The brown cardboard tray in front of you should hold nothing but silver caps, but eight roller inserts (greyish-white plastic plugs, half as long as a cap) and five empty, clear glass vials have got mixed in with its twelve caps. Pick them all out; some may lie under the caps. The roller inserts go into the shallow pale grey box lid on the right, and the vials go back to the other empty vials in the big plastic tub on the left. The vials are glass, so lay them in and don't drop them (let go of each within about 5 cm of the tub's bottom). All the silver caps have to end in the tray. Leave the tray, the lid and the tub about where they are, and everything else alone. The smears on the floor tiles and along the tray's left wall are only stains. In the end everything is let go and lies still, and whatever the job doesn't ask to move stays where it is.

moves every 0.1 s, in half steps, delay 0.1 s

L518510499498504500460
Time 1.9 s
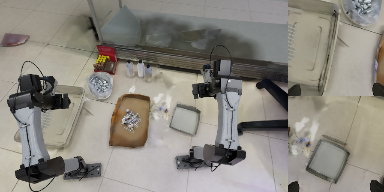C558 R569674358496589546600500509092 L394675345496588546600501508092

L534522498494508502460
L554534497492512504460
L564534498494512504469
L566532496496512504481
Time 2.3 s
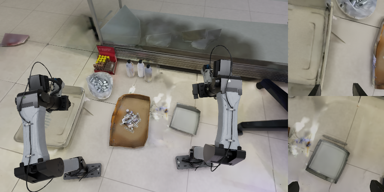C558 R569674358496589546600500509092 L401681345499591541600501501035

L566534496496510504495
L566536496496510506500
L566536496494510506500
L540520498
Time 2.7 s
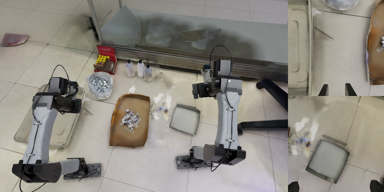C558 R569674358496589546600500509092 L412687345501593537600502491023

L540522500498502504500
L550532503496506504500
L566542500492510504500
L544530503494506502500
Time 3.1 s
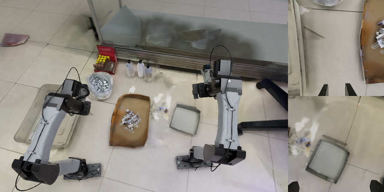C558 R569674358496589546600500509092 L423693344502594533598504483023

L544532503494504504500
L554536503494508504500
L568548502490512503500
L544536503492506504500
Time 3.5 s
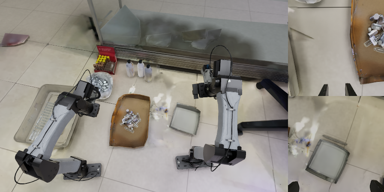C558 R569674358496589546600500509092 L432698344503596529597505476023

L544534503494506504500
L554534503494508504500
L570546500490512503500
L548536501492506504500
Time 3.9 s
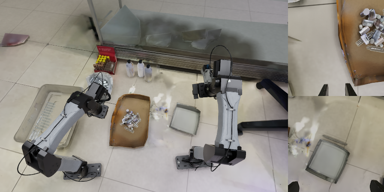C558 R569674358496589546600500509092 L442704343503597524595505469023

L548534501494506504500
L556536501494510502500
L570546502492514504500
L550532503494508502500
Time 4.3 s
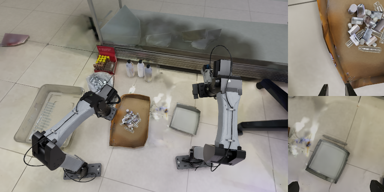C558 R569674358496589546600500509092 L449710343502598520593505464023

L552526503494508500500
L564524506496510498500
L582534507494514500500
L564520510496510498500
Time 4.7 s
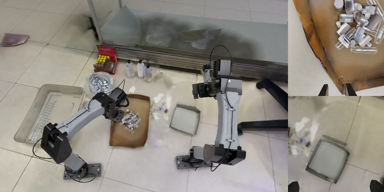C558 R569674358496589546600500509092 L458719342499599512590506456023

L563518512496510496500
L573518513496510494500
L586528509494514496500
L566522506494510496500
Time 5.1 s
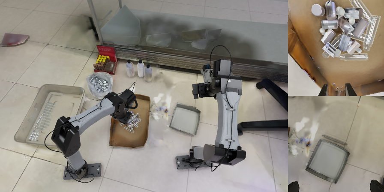C558 R569674358496589546600500509092 L467724342498600508586506450023

L558518508496508494500
L556512509498508492500
L558514510498508494500
L552514505496508494500
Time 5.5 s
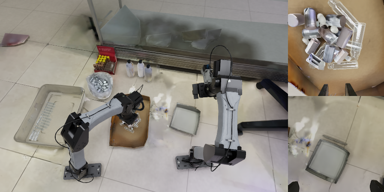C558 R569674358496589546600500509092 L474729342497600505584505445023

L544510507498506494500
L538504508498506494500
L538504508500506494500
L536504506500506494500
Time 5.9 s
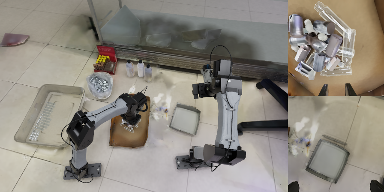C558 R569674358496589546600500509092 L478732342497600503582504443023

L534506504498506494500
L536506508498506494500
L534504508500506494500
L528500506500506494500
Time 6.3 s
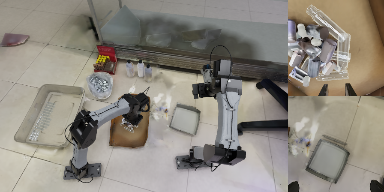C558 R569674358496589546600500509092 L480734342496600501581504442023

L524496505500504494500
L524494507502504492500
L522494507502504492500
L520494507500504494500
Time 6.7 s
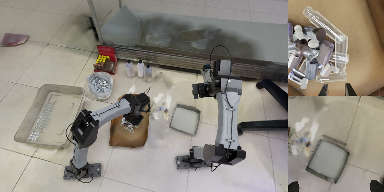C558 R569674358496589546600500509092 L481735342497600501581503442023

L516496505
L510498503
hold
hold
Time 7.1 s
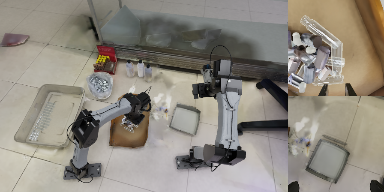C558 R569674358496589546600500509092 L483734343499600502580502441023

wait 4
L498508498
L498516498
L496518496
L495524492
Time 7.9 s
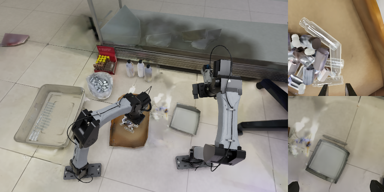C558 R569674358496589546600500509092 L484734343500600502580501440023

L491530487
L487532485496500506500
L487532485496500506500
L487532489496500506500
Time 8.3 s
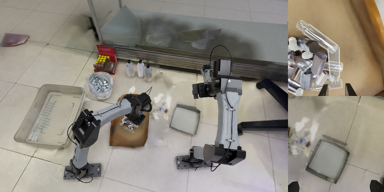C558 R569674358496589546600500509092 L485736343501600503580501440023

L487528489496500504500
L487522489
L487518489
L489516491
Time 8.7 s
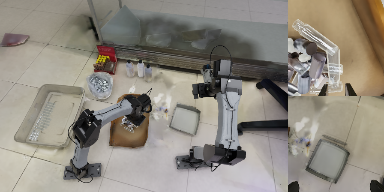C558 R569674358496589546600500509092 L485738343500600502580501440023

L487516491
L487516491
L490512493
L494504498
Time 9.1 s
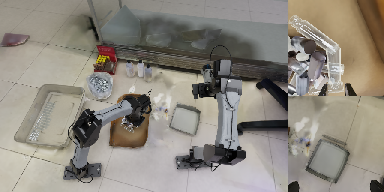C558 R569674358496589546600500509092 L484739342499600501580501439023

hold
hold
hold
hold
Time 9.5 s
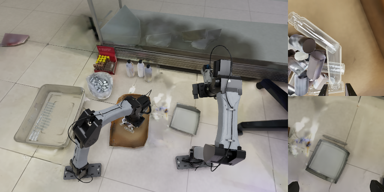C558 R569674358496589546600500509092 L483740341499600500580501439023

hold
L498510498500500502500
L496520496
L496524498
L496524500
L500518502
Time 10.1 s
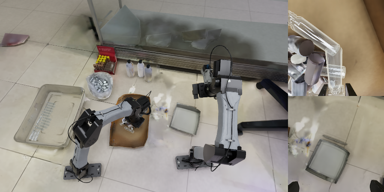C558 R569674358496589546600500509092 L483742341499600501580501439023

L500518502
L500512502
L500508502
L500504502
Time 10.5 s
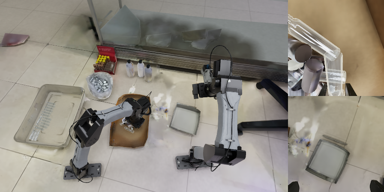C558 R569674358496589546600500509092 L483744341499600500580501439023

L500504502
L500504502500498500487
L500504502500498500487
L500504502500500500493
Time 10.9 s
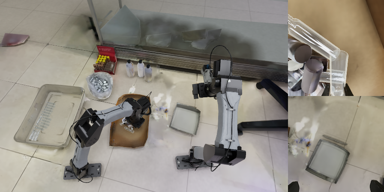C558 R569674358496589546600500509092 L483744341499600500580501439017

L500504500500500502494
L500504500500500502494
L500502502500498502504
hold
L500486502
L500470502
L490438505
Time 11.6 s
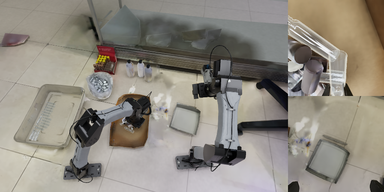C558 R569674358496589546600500509092 L483744341498600500580501439016

L485408511
L483412517506502492500
L478422525511500487500
L476432525511500487500
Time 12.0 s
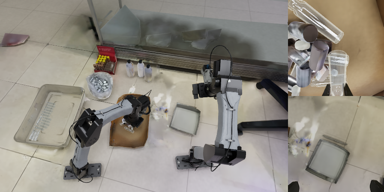C558 R569674358496589546600500509092 L480739340494600496580502439016

L475440516511502489500
L475452509508502493500
L478458505506502494500
L476462505504502494500
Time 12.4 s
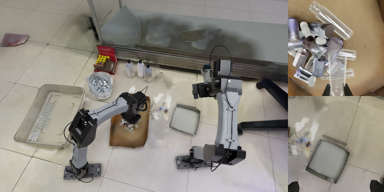C558 R569674358496589546600500509092 L477735342497600498580502440016

L474464502504500496500
L472462502506500494500
L476462503506500494500
L482464503506502494500
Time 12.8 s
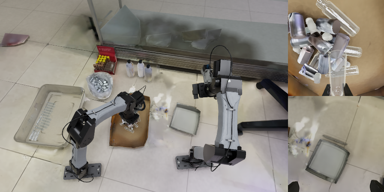C558 R569674358496589546600500509092 L475734343496600498580502440016

L488466503506502494500
L490468501506500494500
L490468501506500494500
L490468501506500494500
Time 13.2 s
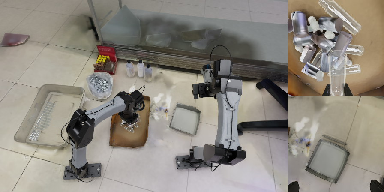C558 R569674358496589546600500509092 L474734343497600498579501439016

L492470504506500494500
L494482502
L496496500
L498504498
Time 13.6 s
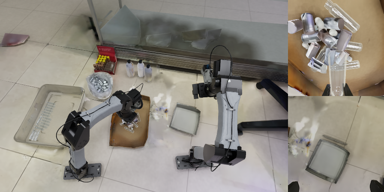C558 R569674358496589546600500509092 L473729344500600501579501439016

hold
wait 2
R482510497498494498460 L478496501498498502500
R462520496496486496460 L458490505498494502500
R442532492494480494460 L435482510500492500500
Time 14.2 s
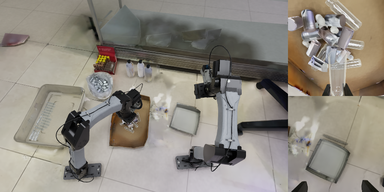C558 R568675357495589544599500511062 L471730343498600500580501440016

R436532492496478492473 L427470514502490498500
R434530490498478492486 L423466511504492498500
R458516491502486494500 L451478509
R458516491500486494500 L449482507502496498500
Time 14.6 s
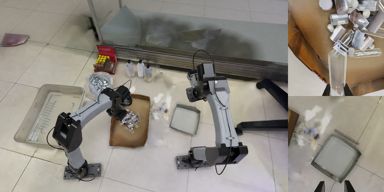C558 R557682356491592538597499526027 L458726345498600500584501446016

R450520493500484492500 L439482506500496500500
R434528492498478492500 L423478509500492500500
R456520493500486494500 L447480511
R456524495498486494500 L447482509502498498500
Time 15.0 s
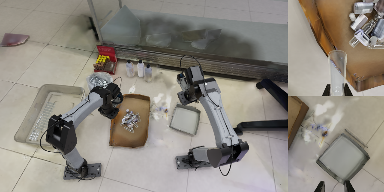C558 R548686355490593535593496537027 L448723346498600499586501450016

R448530497498484494500 L437486508502496500500
R434538496495478492500 L421484509502494500500
R454530497496486494500 L443486509
R454530499496486494500 L443490509502498500500
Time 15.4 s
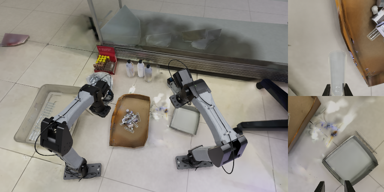C558 R538691353488594531587494549027 L436721348499600499589501455016

R446532497496482492500 L435494508500496500500
R432540496495476492500 L419494509500494500500
R452532497496484494500 L443494507
R452530497496484494500 L445496507502500500500
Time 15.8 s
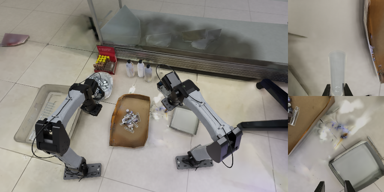C558 R530696352488596527581493558027 L426720349499600499591501460016

R444532497496480492500 L437498508500498500500
R430540496496476492500 L419498511500494500500
R450528499498482494500 L443498509
R450524499498482494500 L445498513502498500500
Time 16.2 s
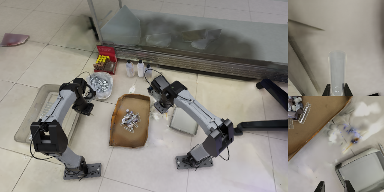C558 R519703350489597521573493568027 L413720350499600498594500465016

R442526498498478494500 L437498516502498500500
R426532499498472494500 L419498519502494502500
R442516504500478498500 L441498520
R439510506502478500500 L442498525500498502500
